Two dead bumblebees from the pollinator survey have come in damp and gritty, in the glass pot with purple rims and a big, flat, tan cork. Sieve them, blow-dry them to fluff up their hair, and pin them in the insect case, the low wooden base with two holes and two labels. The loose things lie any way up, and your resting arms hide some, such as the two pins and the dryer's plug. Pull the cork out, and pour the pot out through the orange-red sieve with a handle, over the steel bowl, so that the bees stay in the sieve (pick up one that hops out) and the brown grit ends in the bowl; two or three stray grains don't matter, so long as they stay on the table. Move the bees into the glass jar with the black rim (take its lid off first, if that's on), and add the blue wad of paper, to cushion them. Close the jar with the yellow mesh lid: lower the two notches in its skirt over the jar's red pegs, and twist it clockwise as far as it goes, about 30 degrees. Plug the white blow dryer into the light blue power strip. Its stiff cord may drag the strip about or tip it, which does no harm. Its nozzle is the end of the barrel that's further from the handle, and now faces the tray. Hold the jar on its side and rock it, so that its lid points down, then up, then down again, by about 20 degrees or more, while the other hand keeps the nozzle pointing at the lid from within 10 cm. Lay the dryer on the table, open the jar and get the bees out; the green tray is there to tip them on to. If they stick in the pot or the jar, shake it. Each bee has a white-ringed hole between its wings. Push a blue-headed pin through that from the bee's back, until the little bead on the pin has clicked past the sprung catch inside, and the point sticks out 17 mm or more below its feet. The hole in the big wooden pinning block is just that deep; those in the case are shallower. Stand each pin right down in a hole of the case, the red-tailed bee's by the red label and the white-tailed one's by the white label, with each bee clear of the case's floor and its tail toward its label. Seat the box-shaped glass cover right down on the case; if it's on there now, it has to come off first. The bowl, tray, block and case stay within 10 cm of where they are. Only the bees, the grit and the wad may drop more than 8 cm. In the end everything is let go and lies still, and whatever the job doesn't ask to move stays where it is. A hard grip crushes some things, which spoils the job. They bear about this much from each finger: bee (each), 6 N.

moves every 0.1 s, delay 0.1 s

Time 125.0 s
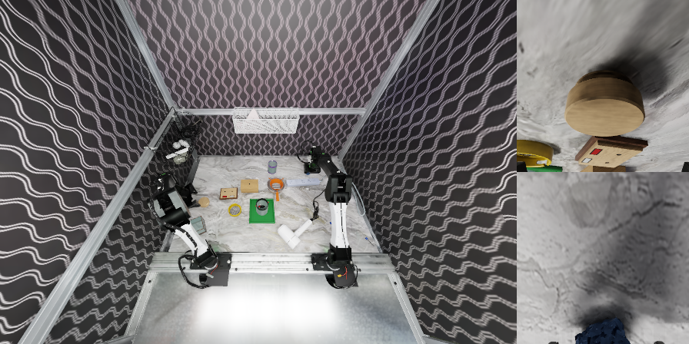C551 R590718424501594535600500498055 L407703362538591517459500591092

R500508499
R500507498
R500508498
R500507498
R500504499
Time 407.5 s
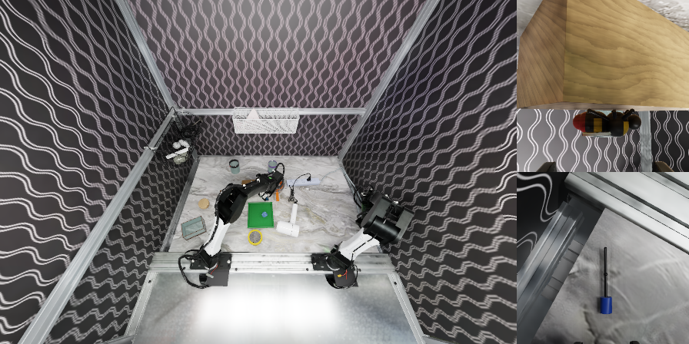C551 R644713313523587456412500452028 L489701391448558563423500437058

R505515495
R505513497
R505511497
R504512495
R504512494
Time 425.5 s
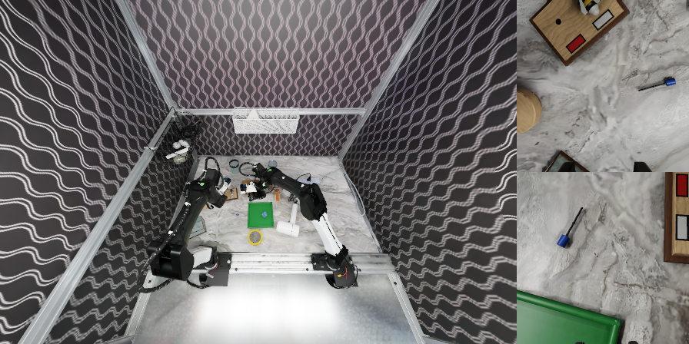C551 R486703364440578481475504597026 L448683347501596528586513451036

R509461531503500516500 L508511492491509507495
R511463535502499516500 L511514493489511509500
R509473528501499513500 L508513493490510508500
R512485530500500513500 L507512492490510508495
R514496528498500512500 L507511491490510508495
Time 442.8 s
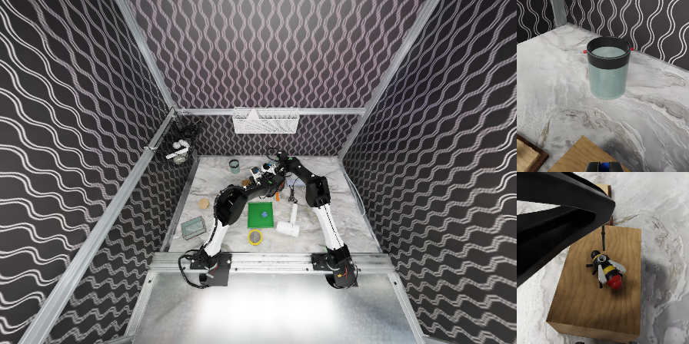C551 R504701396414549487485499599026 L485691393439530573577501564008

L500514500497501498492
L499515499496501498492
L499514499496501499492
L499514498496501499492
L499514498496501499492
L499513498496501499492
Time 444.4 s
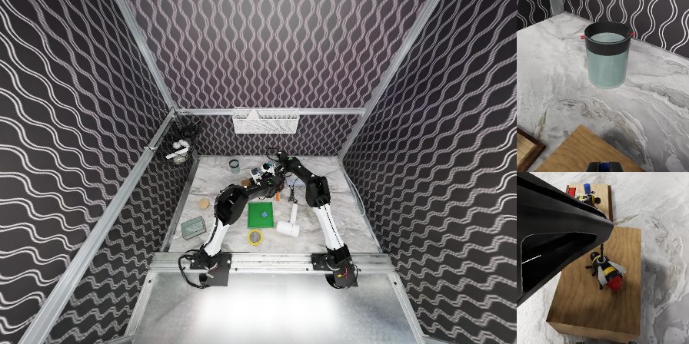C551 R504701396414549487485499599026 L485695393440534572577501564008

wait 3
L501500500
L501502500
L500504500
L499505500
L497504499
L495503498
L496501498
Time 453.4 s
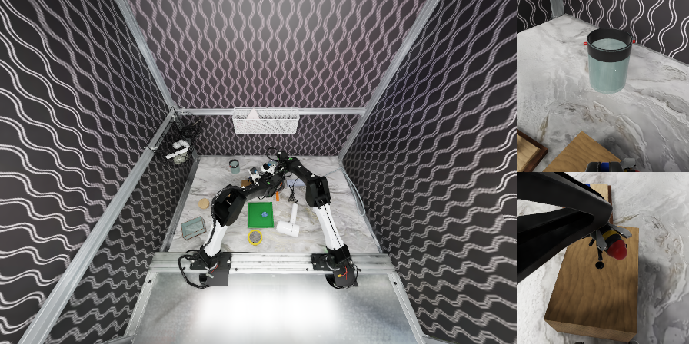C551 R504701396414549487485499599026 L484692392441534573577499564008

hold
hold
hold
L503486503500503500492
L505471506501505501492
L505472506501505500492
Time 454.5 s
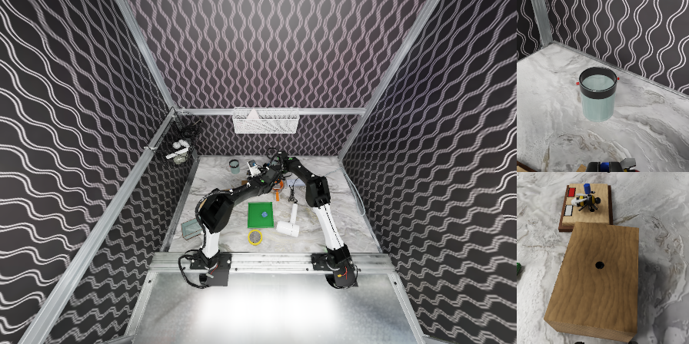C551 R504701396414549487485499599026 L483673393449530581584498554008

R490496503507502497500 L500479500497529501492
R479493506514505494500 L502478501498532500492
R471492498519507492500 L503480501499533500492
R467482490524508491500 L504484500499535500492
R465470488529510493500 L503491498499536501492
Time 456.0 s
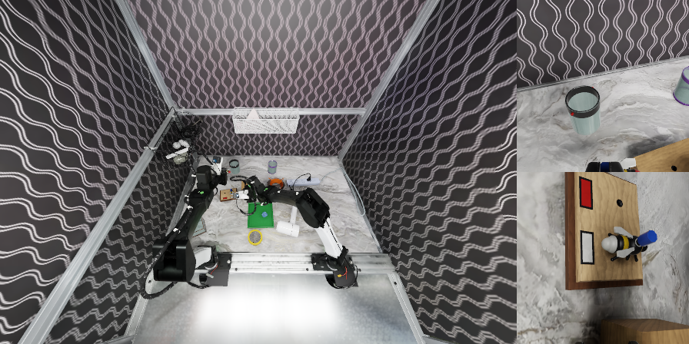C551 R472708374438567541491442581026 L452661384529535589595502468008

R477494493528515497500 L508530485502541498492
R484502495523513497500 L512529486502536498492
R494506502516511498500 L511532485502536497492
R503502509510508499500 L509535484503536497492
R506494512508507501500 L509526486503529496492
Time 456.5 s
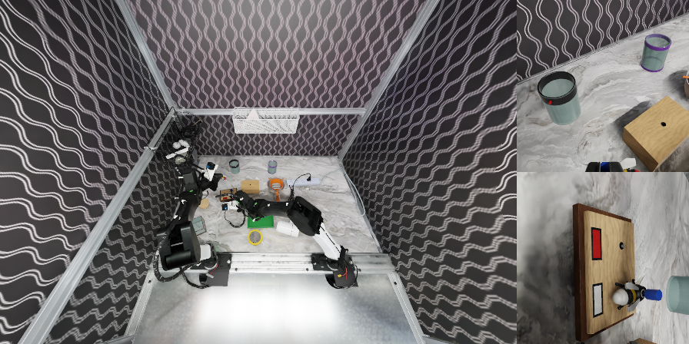C551 R462709367446558561492424565026 L446672382556537574579502439008

R504491512506505503500 L509527486504530496492
R503493510505504503500 L509526485505532495492
R503494508504504502500 L508521489505527494492
R503496507504503502500 L506529489502526493492
R502497505503502501500 L509531488502526492492
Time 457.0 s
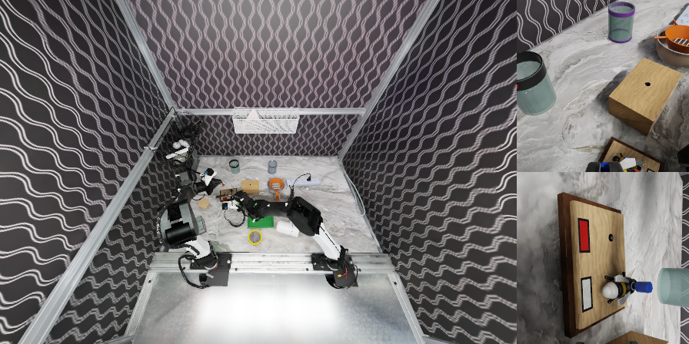C551 R463708369448554566495421562026 L443685380572540556560503420008

R501498502 L506526492503524492492
R500498501 L506528492502519490492
L508522491501515489492
L507516496502511488492
L506512498501508488492
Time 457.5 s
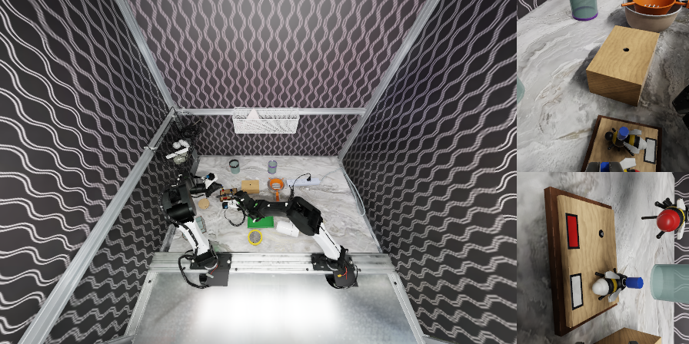C551 R463707370448552568497420560026 L442697380582542538540505408008

L507509497501504488492
L507508498500502487492
L507507498499501487492
L507509499498500487492
L507507499498500487492
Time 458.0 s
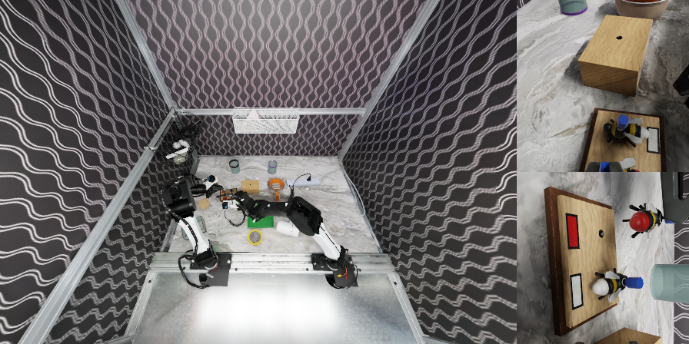C551 R463707370448552568497420560026 L441701380584542534534507406008

L507505499499499487492
L507507499499499487492
L507508498499499487492
L508508497498499487492
L508506496497499487492
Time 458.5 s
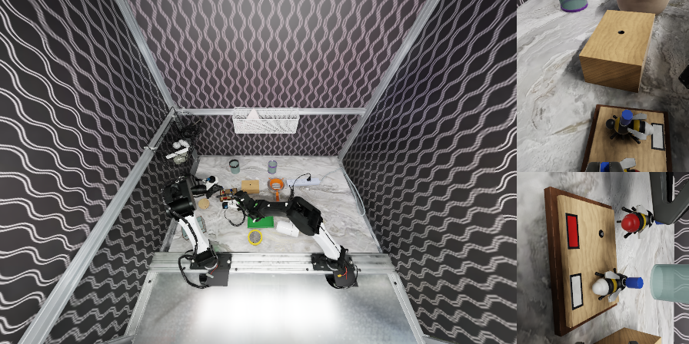C551 R463707370448552568497420560026 L441703381584542534534508406008

L508504496497499487492
L509504495497500487492
L509504495497500487492
L508502495497499487492
L507497497499499490492
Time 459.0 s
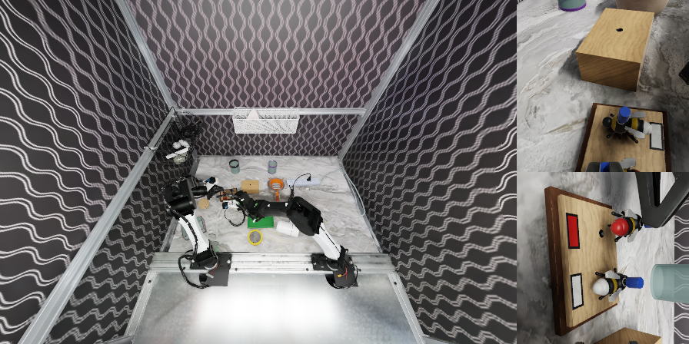C551 R463707370448552568497420560026 L442706380586540533535504406008

L504492500501499493492
L502492502502500495492
L501495502
L500497501
hold
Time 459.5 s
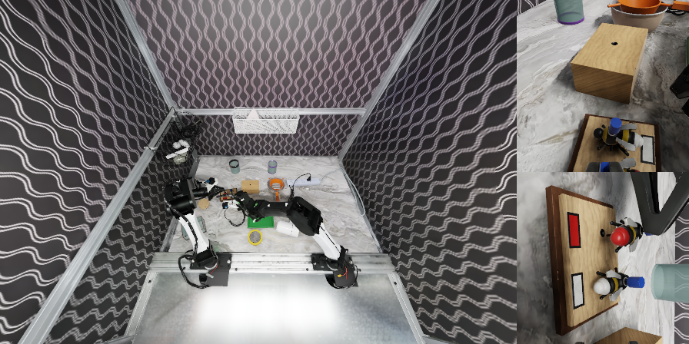C551 R464707370448553568497420560026 L444705380588532534535501406008

hold
L498500502
L498500501
hold
hold
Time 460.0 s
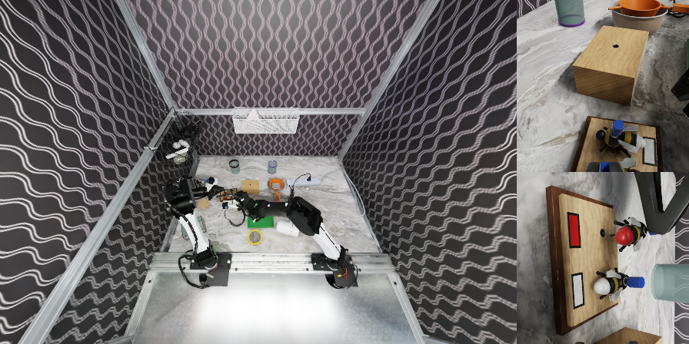C551 R464707370448553568497420560026 L443704380589532534535502406008

hold
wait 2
L499504500
L499507500
L498509500
L498509501499500502492
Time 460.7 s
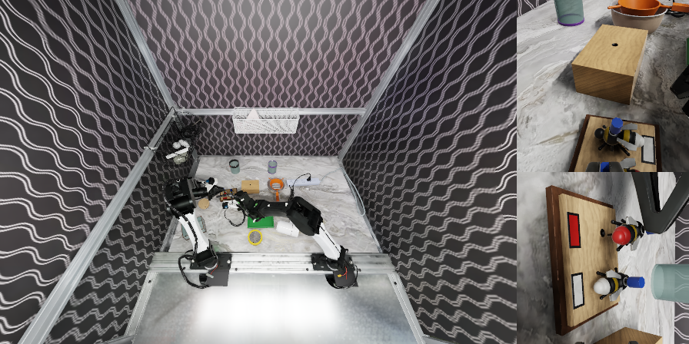C551 R464707370448553568497420560026 L443705380589532533535501406008

L498508501
L499507501
L498508502
L498509502
L498510502
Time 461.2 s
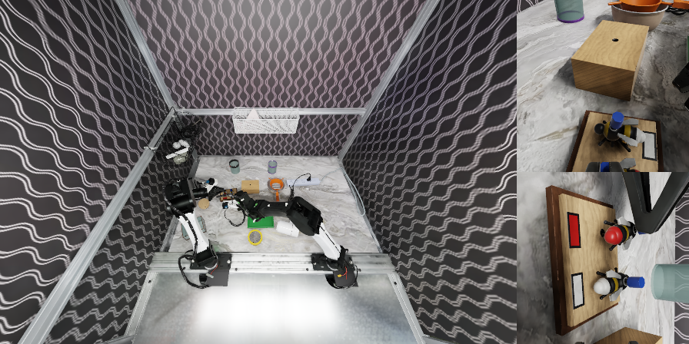C551 R464707370448553568497420560026 L443707380589532533535500406008

L498511502
L498513502
L499515501
L499515501500500503492
L499515500500500504492
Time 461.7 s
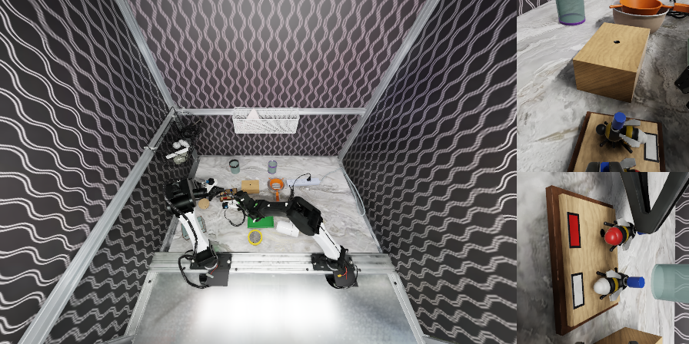C551 R464707370448553568497420560026 L443707380589530534536500407008

L499514500500500505492
L499513499500500505492
L499512498499500505492
L499510498499500505492
L499511498499500505492
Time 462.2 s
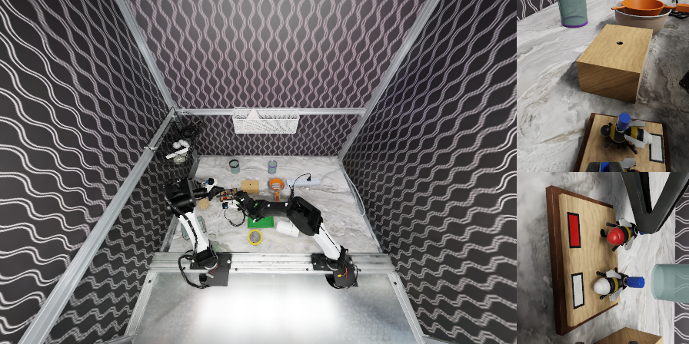C551 R464707370448553568497420560026 L443707381589529535536502407008

L499511498499500505492
L499511498499501505492
L499510498499501505492
L499511498499500505492
L499510498499500505492
L499510498499500505492
L500509498499501505492
L500509498498501506492
L500509498498501506492
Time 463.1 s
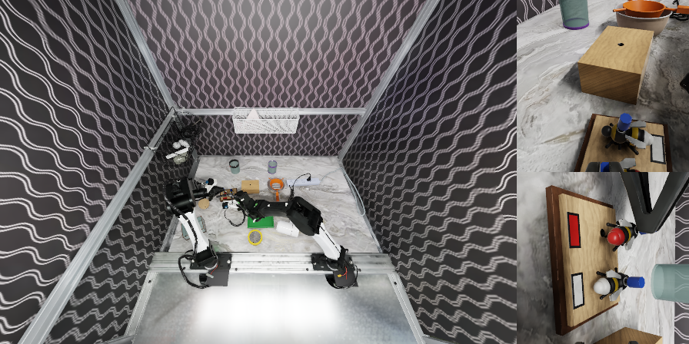C551 R464707370448553568497420560026 L443707381589528536536502407008

L500509498498501506492
L499509498499501506492
L499509498499501505492
L499509498498501505492
L500509498498501505492
L500509498498501505492
L499509498498501505492
L500505498498501505492
L502502498498501505492
L502498498498501505492
L501495499499501505492
L500492500498501504492
L501488501498501503492
L500488501
L500489501
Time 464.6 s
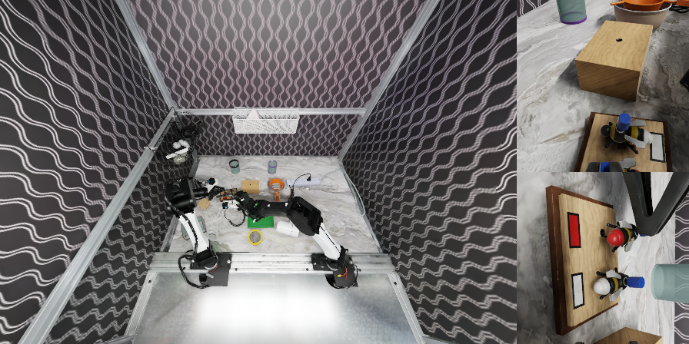C551 R464707370448553568497420560026 L443707381588533534535503406008

L500489500
L500489500
L500489500
L500489500
L500489501
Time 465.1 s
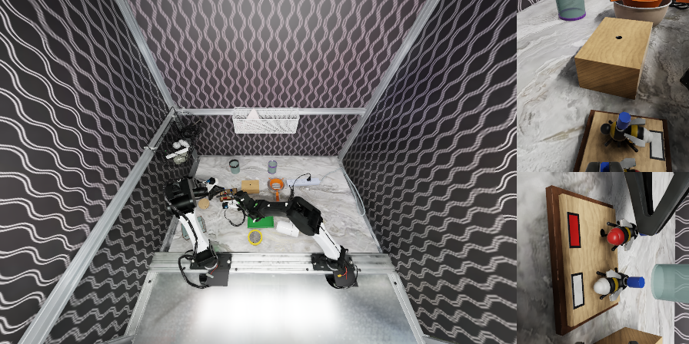C551 R464707370448553568497420560026 L443707381588535533535503406008

L501488502501500497492
L501486503503499496492
L502487503504499496492
L502489502503499496492
L502492502503500496492
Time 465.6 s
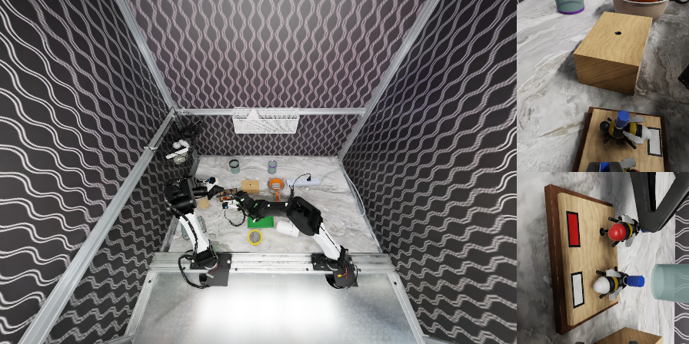C551 R464707370448553568497420560026 L443706381587537533534503406008

L502496501502500496492
L501499501501500497492
hold
L500502500
L500503500
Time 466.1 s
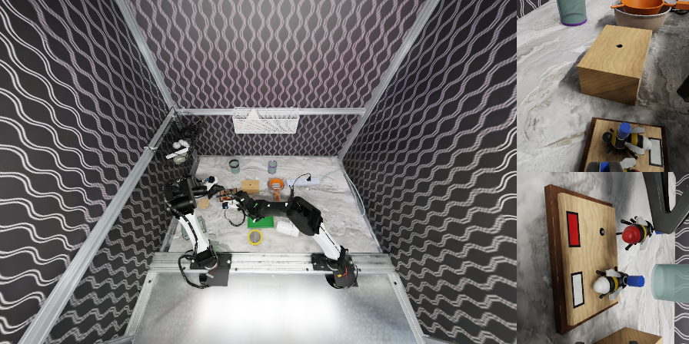C551 R464707370448553568497420560026 L443703381588533534535503406008

L500504500
L500504500
L500504499
L500504499
L500504500
L499506499
L498508499
L498507496498499499492
L497505494
L497503494
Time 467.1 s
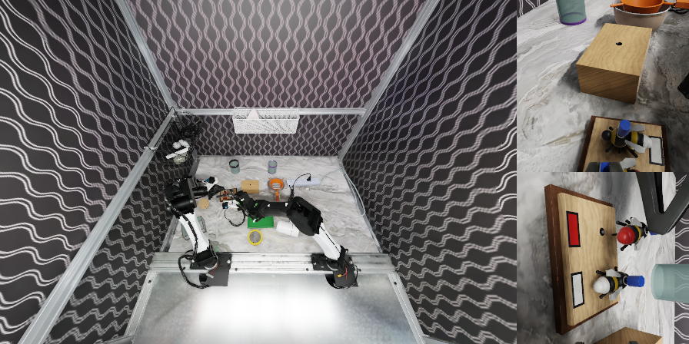C551 R464707370448553568497420560026 L443705381588533534535503406008

L498502495
L499501496
L500501496
L500501496
L500501496
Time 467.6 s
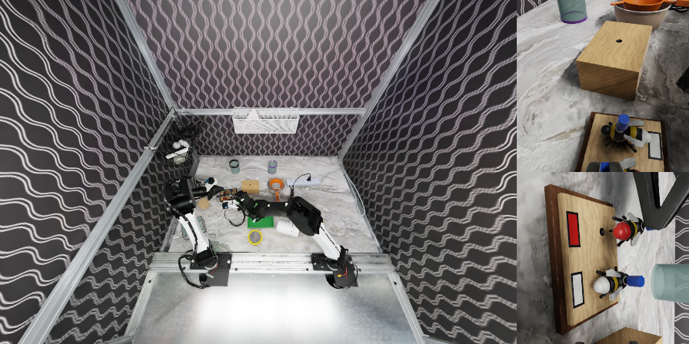C551 R464707370448553568497420560026 L442705381588533534535503407008

L500500497
hold
hold
L501502500
L500504500
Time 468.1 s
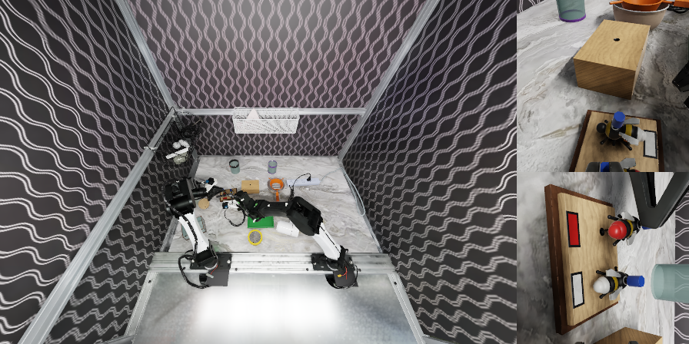C551 R464707370448553568497420560026 L442705380588533534536501407008

L500506500
L500507501
L499508502
L499509503
L499510504
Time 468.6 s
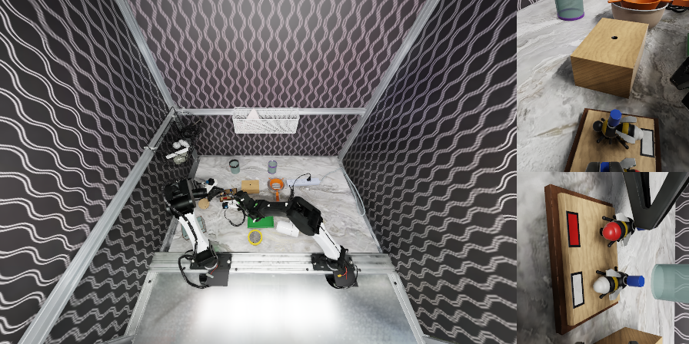C551 R464707370448553568497420560026 L442706379588533534536501407008

L499510504
L499513503
L499515502
L499515501
L499515501499501503492
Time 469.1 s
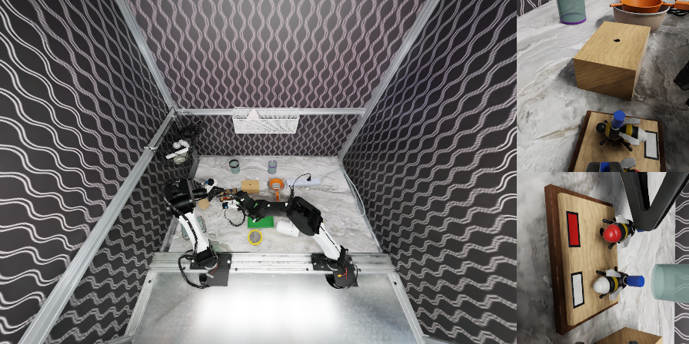C551 R464707370448553568497420560026 L442707380589530535536502407008

L499513500498501503492
L500511500498501503492
L500508501499501504492
L500505501499501504492
L499505501499501504492
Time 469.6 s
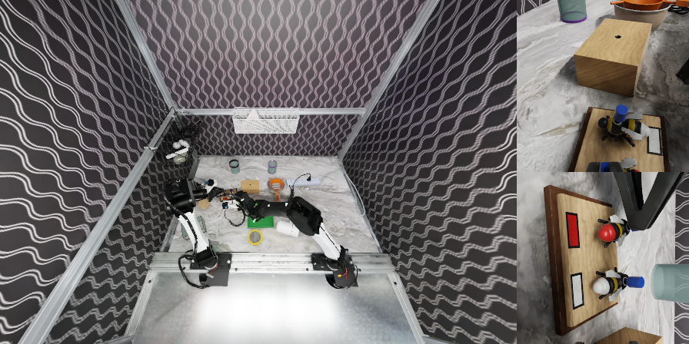C551 R464707370448553568497420560026 L442708380589530535536502407008

L500505501499501504492
L500505501499501504492
L500505501499501504492
L500505501499501504492
L500504501499501504492
L500503501
L499501502
L499501502
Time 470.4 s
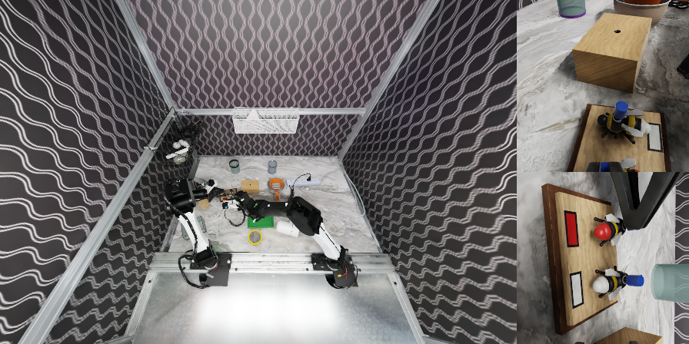C551 R464707370448553568497420560026 L442709380588532535536502407008

L499501502
L499501501
L499501501
L499501501
L499501501
L499501501
L499501501
L499501501
L499501501501500501528
L499501501501500501528
L500500501501500500522
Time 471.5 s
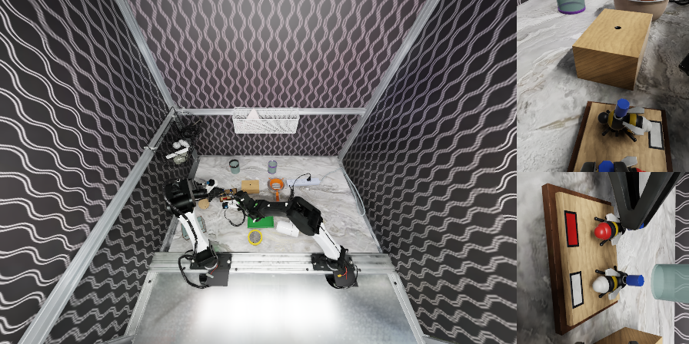C551 R464707370448553568497420560026 L442710380587535534535503406024

L502496500501500497500
L502495499500499496500
L502495499500499496500
L502491500501500496500
L502487500503500497500
L503484498504500498500
L503481497505500499500
